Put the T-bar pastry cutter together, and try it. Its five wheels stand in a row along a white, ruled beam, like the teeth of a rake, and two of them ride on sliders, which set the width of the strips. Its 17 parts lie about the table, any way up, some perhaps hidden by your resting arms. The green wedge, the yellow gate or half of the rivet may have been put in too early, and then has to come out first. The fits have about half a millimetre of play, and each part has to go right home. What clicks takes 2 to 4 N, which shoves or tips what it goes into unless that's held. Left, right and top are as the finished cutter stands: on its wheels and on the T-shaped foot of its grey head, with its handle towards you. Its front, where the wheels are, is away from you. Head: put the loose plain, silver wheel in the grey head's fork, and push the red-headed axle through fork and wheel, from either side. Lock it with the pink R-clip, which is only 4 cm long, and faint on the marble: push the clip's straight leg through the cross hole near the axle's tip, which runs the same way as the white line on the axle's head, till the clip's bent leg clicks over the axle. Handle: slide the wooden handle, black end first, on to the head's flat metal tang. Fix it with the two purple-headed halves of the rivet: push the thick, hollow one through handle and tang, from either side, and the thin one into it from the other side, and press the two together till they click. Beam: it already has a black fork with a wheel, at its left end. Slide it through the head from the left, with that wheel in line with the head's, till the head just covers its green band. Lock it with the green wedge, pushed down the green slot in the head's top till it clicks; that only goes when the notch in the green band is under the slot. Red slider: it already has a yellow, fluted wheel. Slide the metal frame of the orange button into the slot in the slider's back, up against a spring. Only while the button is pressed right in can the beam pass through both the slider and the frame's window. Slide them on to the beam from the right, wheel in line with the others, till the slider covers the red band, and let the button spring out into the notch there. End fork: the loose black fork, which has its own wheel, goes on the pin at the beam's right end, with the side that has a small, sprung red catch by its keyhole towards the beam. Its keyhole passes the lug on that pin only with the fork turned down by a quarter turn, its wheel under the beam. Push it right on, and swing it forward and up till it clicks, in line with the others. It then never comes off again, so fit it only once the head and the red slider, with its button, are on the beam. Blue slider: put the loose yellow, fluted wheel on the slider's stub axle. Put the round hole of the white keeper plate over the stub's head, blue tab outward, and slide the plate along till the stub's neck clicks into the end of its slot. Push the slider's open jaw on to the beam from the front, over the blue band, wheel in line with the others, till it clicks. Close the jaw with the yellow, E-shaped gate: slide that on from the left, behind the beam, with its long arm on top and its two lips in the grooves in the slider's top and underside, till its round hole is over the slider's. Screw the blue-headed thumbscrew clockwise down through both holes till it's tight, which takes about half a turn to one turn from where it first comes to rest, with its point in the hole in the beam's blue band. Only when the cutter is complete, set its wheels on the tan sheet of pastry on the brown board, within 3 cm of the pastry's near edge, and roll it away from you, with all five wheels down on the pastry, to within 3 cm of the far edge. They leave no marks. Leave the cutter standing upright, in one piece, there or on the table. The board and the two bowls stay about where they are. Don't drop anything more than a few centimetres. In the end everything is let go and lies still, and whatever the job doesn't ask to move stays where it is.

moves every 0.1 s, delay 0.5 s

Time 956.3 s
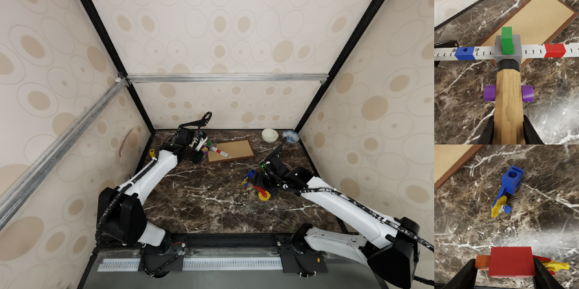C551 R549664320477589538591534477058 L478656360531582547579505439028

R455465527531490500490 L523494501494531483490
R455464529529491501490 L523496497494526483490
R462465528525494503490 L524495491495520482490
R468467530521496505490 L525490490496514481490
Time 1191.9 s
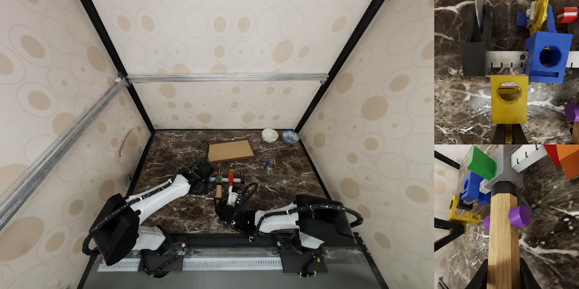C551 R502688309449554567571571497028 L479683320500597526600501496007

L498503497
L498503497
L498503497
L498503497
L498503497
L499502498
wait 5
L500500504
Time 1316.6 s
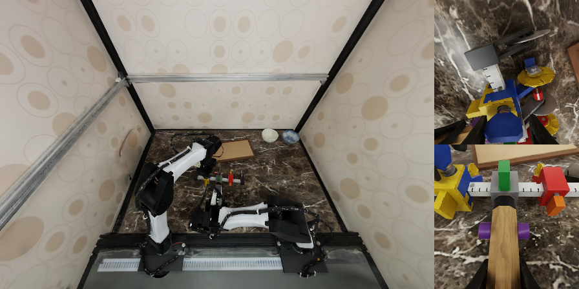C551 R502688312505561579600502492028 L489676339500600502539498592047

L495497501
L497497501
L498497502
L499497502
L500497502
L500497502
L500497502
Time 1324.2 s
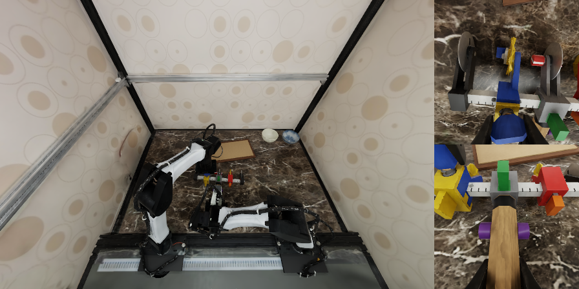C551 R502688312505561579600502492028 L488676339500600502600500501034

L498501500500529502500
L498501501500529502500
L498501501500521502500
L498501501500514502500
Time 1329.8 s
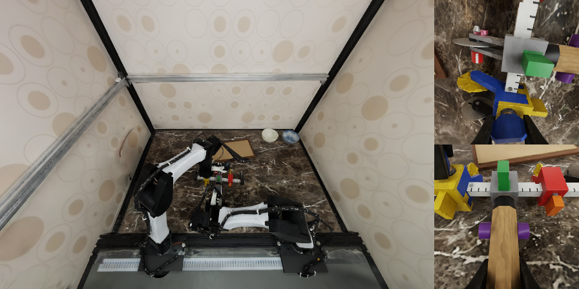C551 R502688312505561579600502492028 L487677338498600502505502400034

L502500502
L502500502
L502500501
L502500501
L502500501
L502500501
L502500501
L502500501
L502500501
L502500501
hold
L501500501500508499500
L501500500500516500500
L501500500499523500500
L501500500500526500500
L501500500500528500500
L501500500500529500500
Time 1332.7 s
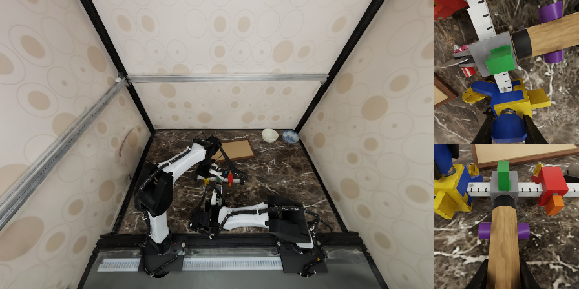C551 R502688312505561579600502492028 L487677338498600502464501407034

L501500500500506500500
L501500499500503500500
hold
hold
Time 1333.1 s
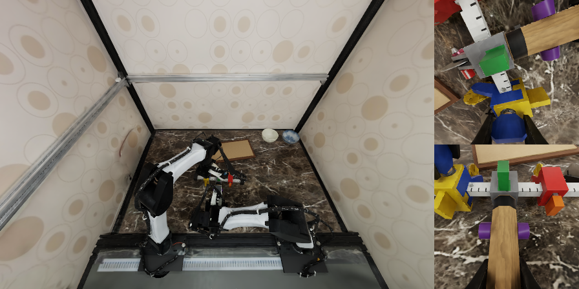C551 R502688312505561579600502492028 L487677338498600502456501410034

hold
L501497500500501498517
L501493501500500497517
L500493499499500497510
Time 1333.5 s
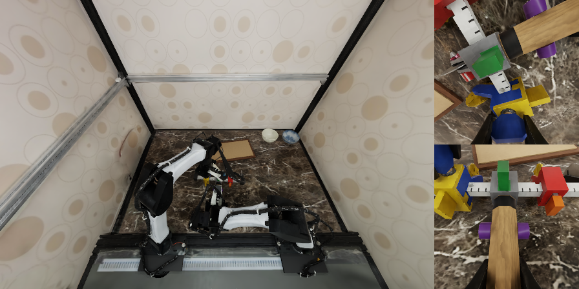C551 R502688312505561579600502492028 L487677338498600502452500412034

L501494497
L502495494497477497500
L503496493497455496500
L503496492497436496500
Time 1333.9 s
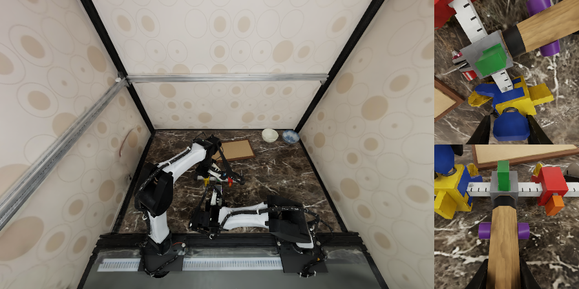C551 R503688312505561579600502492028 L487677340498600504451502413050

L503497492497426495500
L503497493497421495500
L504497494498419495500
L504497494498417495500
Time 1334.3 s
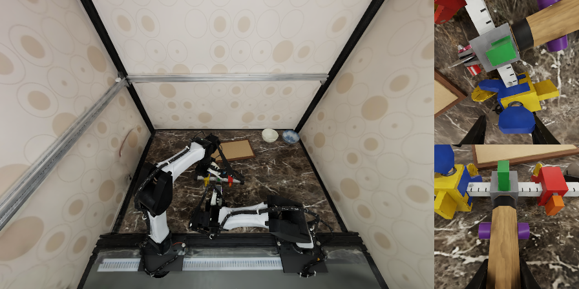C551 R503688312505561579600502492028 L487676341499600505464504407050

L504497494498417495500
L504498494498439495491
L504500494498462496491
L504500494498480497484
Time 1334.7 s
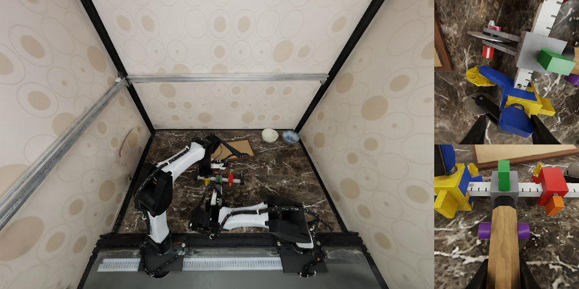C551 R503688312505561579600502492028 L486676340498600504533504406050

L503500493498489498489
L503500493497493498495
L503500493497496498500
L503500493497497498500
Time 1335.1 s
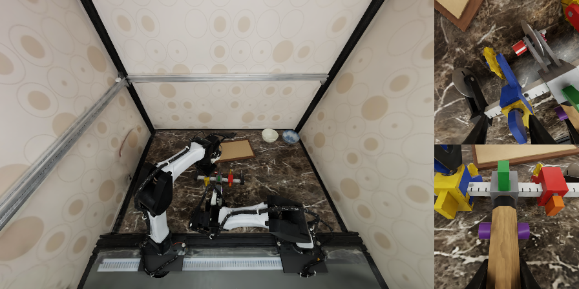C551 R503688312505561579600502492028 L487676340499600504582504443042

L503500493497497498500
L503500493497497498494
L502500493497498499494
L502500493498498499500
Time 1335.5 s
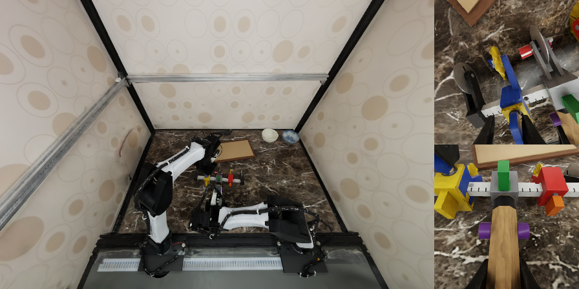C551 R503688312505561579600502492028 L487676341499600504586503449031

L502499493498498499500
L502499493498498499500
L503499493498498498500
L503499493497498498500
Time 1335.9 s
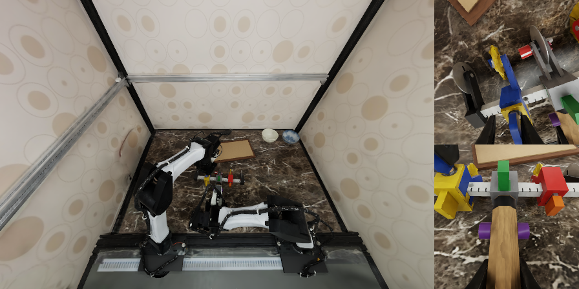C551 R503688312505561579600502492028 L487676341499600504586503450026

L503499493497498498500
L502499493498498499500
L502499493498498499500
L502499493498498499500
L502499493497498498500
L502499493497498498500
L502499493498498498500
L502499493498498499500
L502500493498498499500
L502499493498498499500
L502499492497499499500
L502499492497499498500
L502499492497499498500
L502499492497499499500
L502499492497495499500
L503499492497492498500
L503499492497493498500
L503499492497494498500
L503499492497496498500
L503499492497497499500
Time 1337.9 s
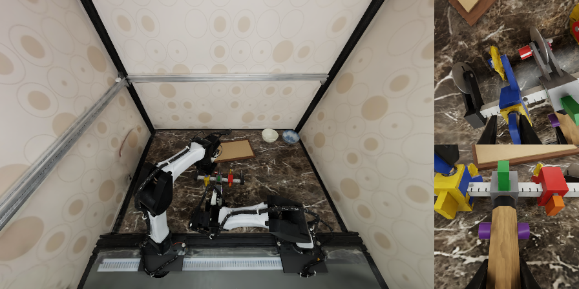C551 R502688312505561579600502492028 L487676341499600504587503451026

L503499492497498499500
L503499492497498499500
L503499492497498499500
L503499492497498499500
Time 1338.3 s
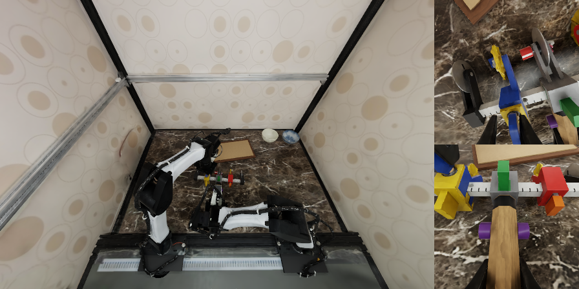C551 R502688312505561579600502492028 L487676341499600504589502455026

L503499492497498499500
L503499492497499499500
L503499492497499499500
L502499492497499499500
L502499493497499499500
L501499493
L501499493
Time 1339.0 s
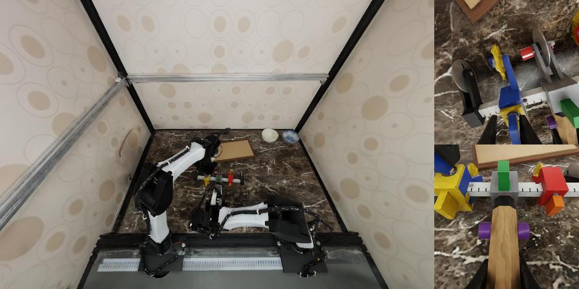C551 R502688312505561579600502492028 L487676341499600504590502456026

L502499493
L502499493
L502499493
L501499493
L501499493
L501499494
L501498495
L501498495
L501499495
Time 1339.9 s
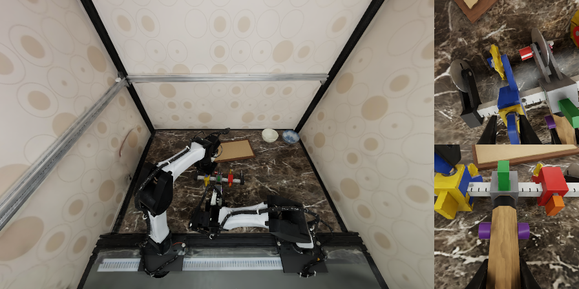C551 R502688312505561579600502492028 L487676340500600503590501456026

L501498496
L501498496
L501498496
L501499496
L501498496
L501498497
L501498497
L501498497
L501499497
L501498498
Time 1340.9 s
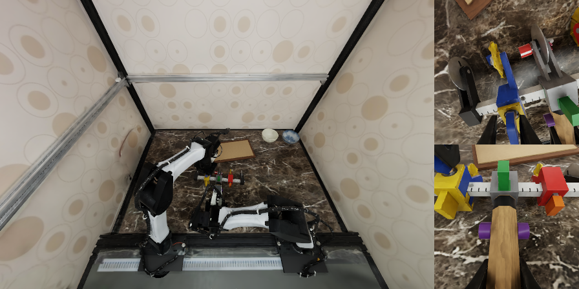C551 R502688312505561579600502492028 L487676339500600502590501456026

L500499498
L500498498
L501499498
L501499497
L501499498
L501499498500496499495
L502499497500492499495
L502499497500492499494
L501499498500494499494
L501499498500497500494
L501499498500499500494
L501499498500499500495
L501499498500500500495
L501499498500500500495
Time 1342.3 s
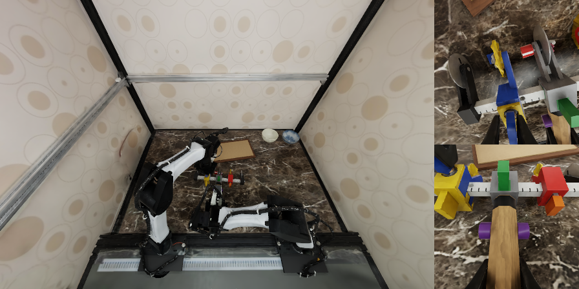C551 R502688312505561579600502492028 L487676339500600502593501462017

L500499498500500500495
L500499498500500500495
L500499498500500500495
L500499498500500500507
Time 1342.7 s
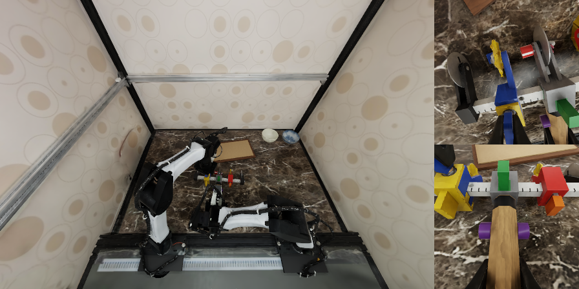C551 R502688312505561579600502492028 L488676339501600501593500463008

hold
hold
hold
hold
hold
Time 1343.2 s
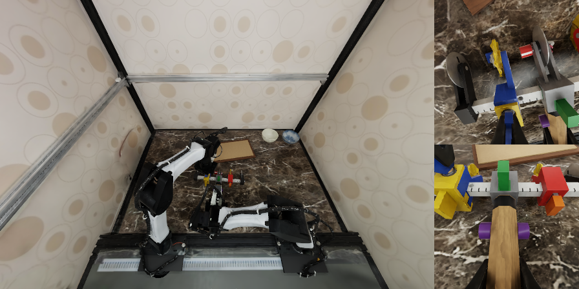C551 R502688312505561579600502492028 L488676339501600501593499463007

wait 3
L500500499500508500500
L500500499501516501500
L500500499501523501500
L499500499501527501500
L499500499501530501500
L499500499501531501500
L499500499501532501500
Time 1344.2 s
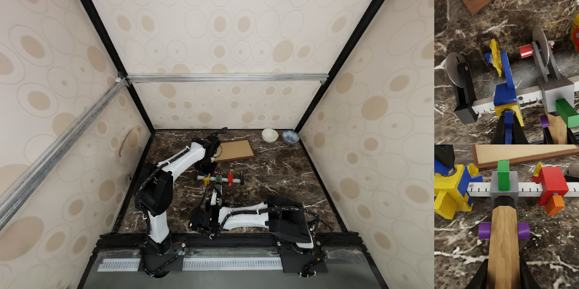C551 R502688312505561579600502492028 L488676339501600501592499460007

L499500499500533501500
L498500499500528501500
L498500499500522501500
L498500499500518501507
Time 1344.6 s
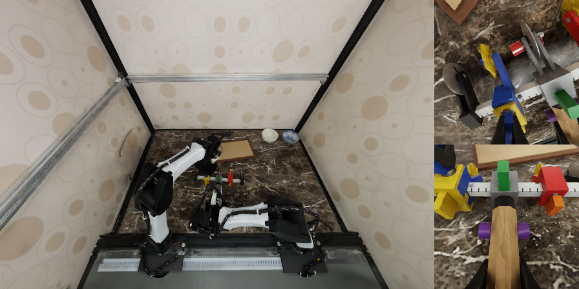C551 R502688312505561579600502492028 L488676339501600501580500440007

L498500499500516501500
L498500499500515501500
L498500499500513501500
L498500499500513501500
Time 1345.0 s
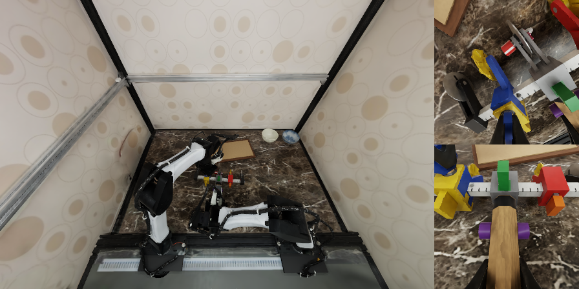C551 R502688312505561579600503492028 L488676339502600501571500429008

L498500499500513501500
L497500499500512501500
L497500499500512501500
L498500499500512501500
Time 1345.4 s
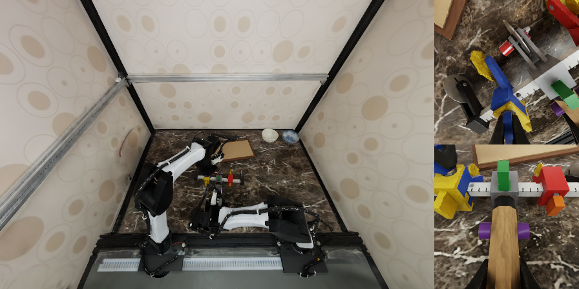C551 R502688312505561579600503492028 L488676339502600501568500427009

L498500499500512501500
L497500499500512501500
L499500499500506501540
L500499500500500500540
L500499500500493500530
L500499501500490500509
L500496501500492500500
L500493501500495500500
L500488501
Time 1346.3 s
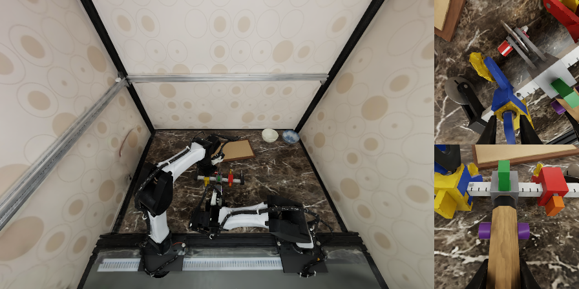C551 R503688312505561579600500493028 L488676339502600501566500425048

L501484503
L501486503
L501490502
L500494501
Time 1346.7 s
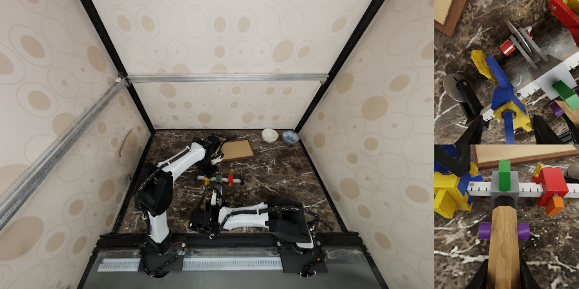C551 R503688312505561579600500493028 L488676338501600500572499430056

L501494502
L501494503
L502494504
L502494504
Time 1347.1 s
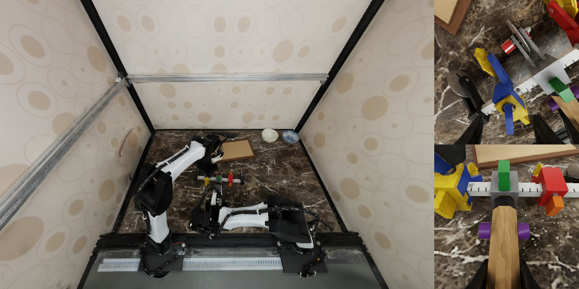C551 R503688312505561579600501493028 L488674339501600500572499431056

L502494504
L502495504
L502495504
L502495504
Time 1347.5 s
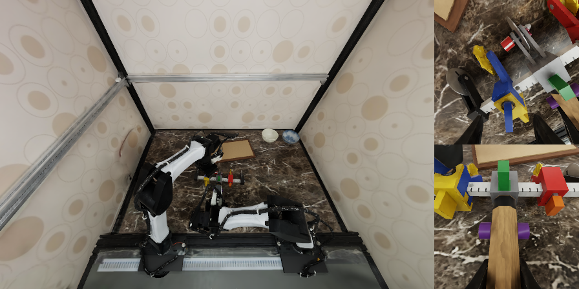C551 R502688312505561579600502492028 L488673338501600500573499431056

L502495504
L502495504
L502495504
L501496502
L500492501501502500500
L499488500500504500500
L494474503501504498500
L489464504500502496500
L478470508500496491500
L468479511499490487500
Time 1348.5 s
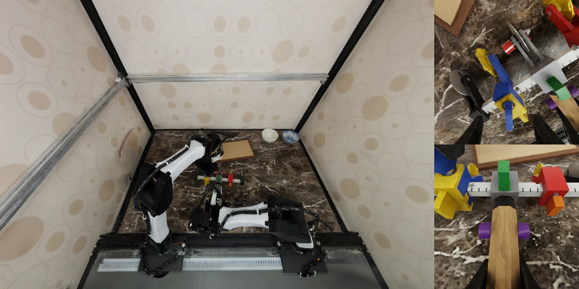C551 R502688312505561579600502492028 L488672339502600501573500431056

L463494512498486484500
L466504513498485483500
L472512515498485481500
L476513520501485479500
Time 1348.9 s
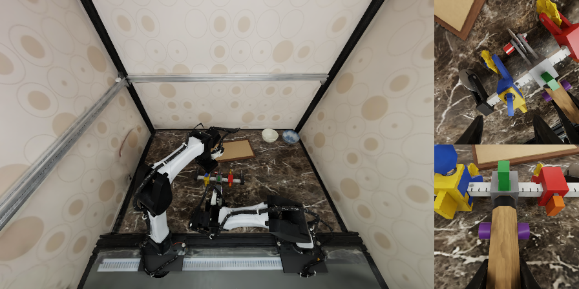C551 R502688312505561579600502492028 L488663342505600504572499430056

L476513523503485479500
L477512524504485479500
L477512525505484478500
L478512524505485479500
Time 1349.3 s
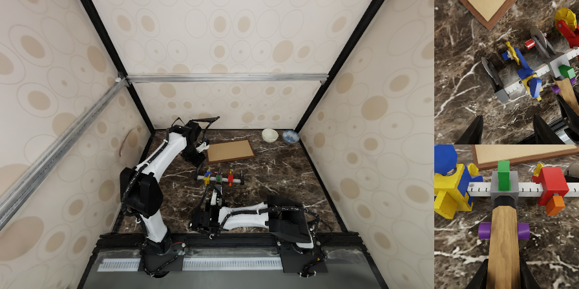C551 R502688312505561579600502492028 L473662345518598503583486447056

L486510519504489483500
L490509518504491485500
L492510516503492487500
L491514514501492487500
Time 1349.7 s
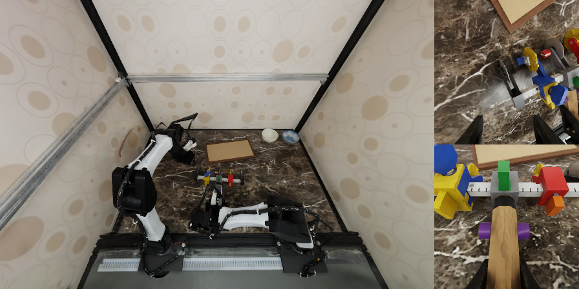C551 R502688312505561579600502492028 L463667351534594508588471463056

L489515513500492489500
L492515510500494490500
L495514508500496492500
L496513507500496492500
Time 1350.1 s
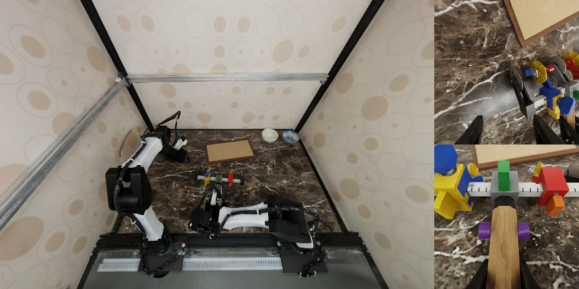C551 R502688312505561579600502492028 L457669355544588516588461473056

L495513507500496492500
L493514507500496492500
L493514507500496493500
L495512506500497494500
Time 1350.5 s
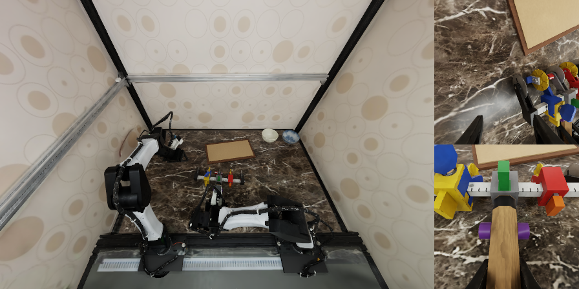C551 R502688312505561579600502492028 L454671358549585520587455479056

L498511504500498495500
L500510502500499495500
L500510501499500496500
L499509501499500496500
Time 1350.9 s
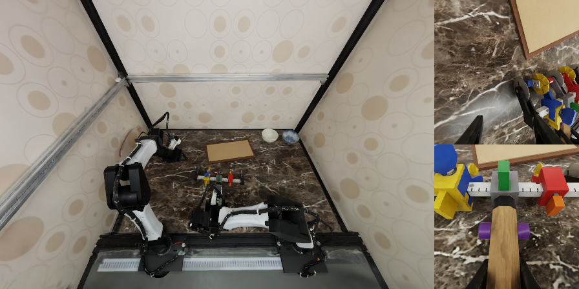C551 R502688312505561579600502492028 L452672359551583523586452483056

L499509501499500496500
L499509501499500496500
L499508501499500497500
L499509501499500497500
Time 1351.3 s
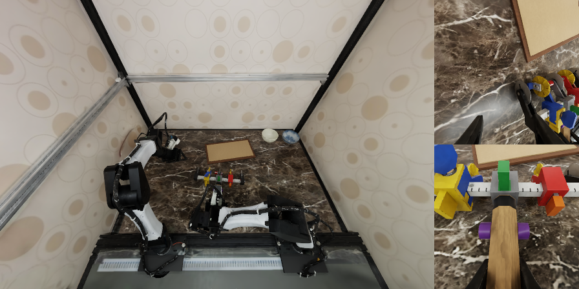C551 R502688312505561579600502492028 L452672360552582524585450484056

L499508501499500497500
L499508501499500497500
L499508501499500497500
L499509501499500497500
L499508501499500497500
L499507501
L499505501
L499505501
L499505501
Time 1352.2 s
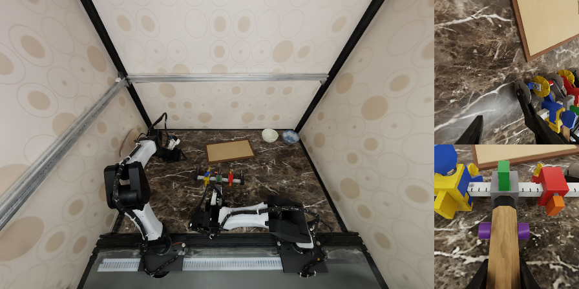C551 R502688312505561579600502492028 L452673360553582523585450484056

L499505501
L500504501
L500504501
L500504501
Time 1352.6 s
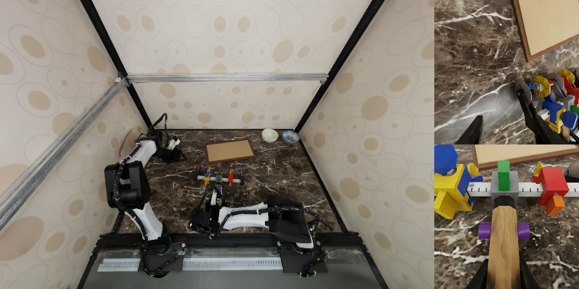C551 R502688312505561579600502492028 L452673360553581523585449485056

L500503500
L500502500
hold
hold
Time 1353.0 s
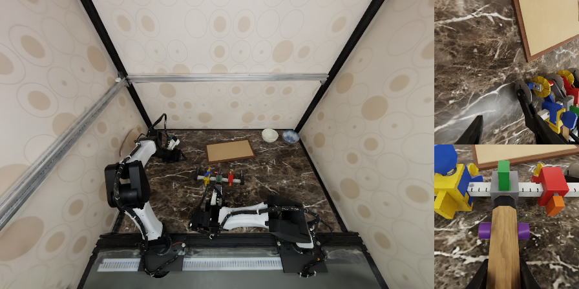C551 R502688312505561579600502492028 L451674360554581523584448485056

R500498500
R500495500
R500493500
R500491500
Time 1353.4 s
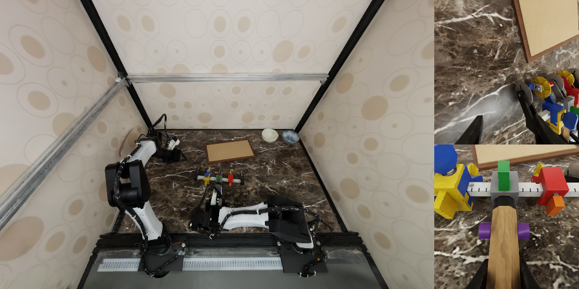C551 R503688312505561579600502492028 L451675361555581523584448484056

R500489500
R500487500
R499485500
R499484501
R498483501
R498483501
R498482501
R497481501
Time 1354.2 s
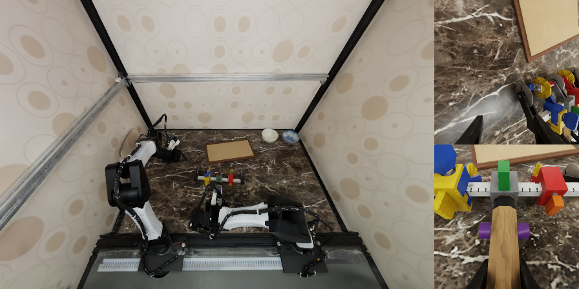C551 R503688312506561579600501492028 L451675360555581523584448484056

R497480501
R497479502502500503490
R497478502502500503490
R497477502502500503490
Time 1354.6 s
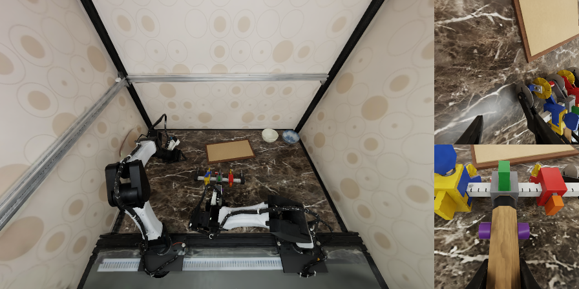C551 R503688312506562578600500492028 L451675360555581523584448484056

R497477503503501503490
R496476503503501503490
R496476504503501503490
R496475504504501504490
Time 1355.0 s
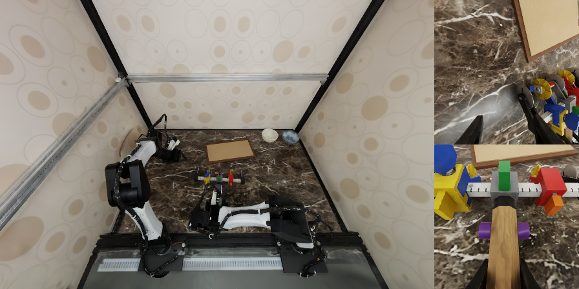C551 R503687312506563578600499492028 L451675360555581523584448484056

R497475505504501504490
R496474505505501504490
R496472505505501504490
R496472505505501505490
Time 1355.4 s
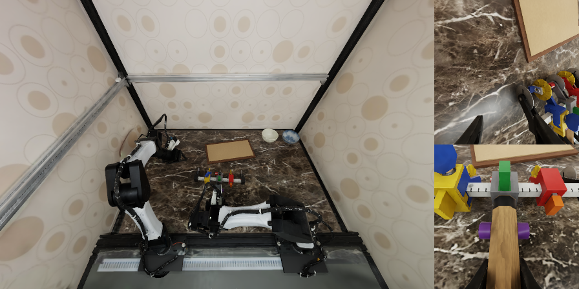C551 R503686311507564576600498493028 L451675360555581523584448484056

R496471505505501505490
R496471505505501505490
R496470506506501505490
R496470506506501505490
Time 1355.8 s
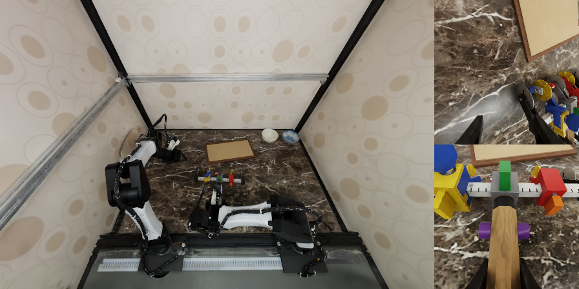C551 R504686311507564576600497493028 L451675360555581523584448484056

R496469506506501505490
R495469506506501505490
R495470507506501505490
R496471507507501505490
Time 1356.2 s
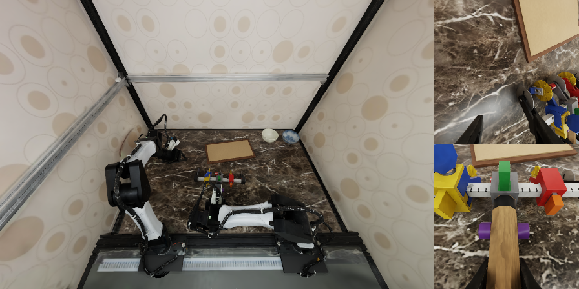C551 R504685311507565575600497493028 L451675360555581523584448484056

R496472506507501505490
R496472506507501505490
R496473507507501505490
R496473507507501505490
